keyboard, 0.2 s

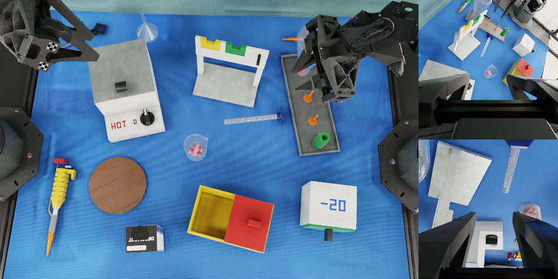R 183 664 312, -40 91 -1, 14 5 -99, 32. L -175 500 291, 75 67 0, 37 -41 -83, 51. Camera 819, 1 96 27, 100 -1 0

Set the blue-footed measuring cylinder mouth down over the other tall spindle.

R> a13 f18 s18 i2 e1 l2 x1
